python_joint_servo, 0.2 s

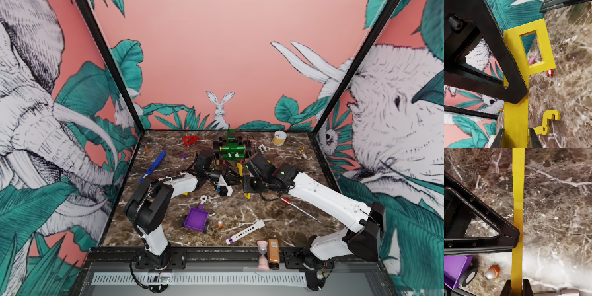R joints 49 84 75 -54 3 43, 241 -45 187, 34 31 -89, 13 -95 -29, 8. L joints -28 100 52 20 66 91, 279 -22 171, -12 -98 -18, -40 22 -89, 18. Camera -118 71 880, 63 -2 -77, 0 -100 2
right.servo_j([0.851, 1.461, 1.318, -0.947, 0.055, 0.755])
right.gripper.move(0.008)
left.servo_j([-0.495, 1.739, 0.914, 0.345, 1.148, 1.587])
left.gripper.move(0.018)

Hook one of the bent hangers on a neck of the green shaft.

right.gripper.move(0.000)
left.gripper.move(0.035)
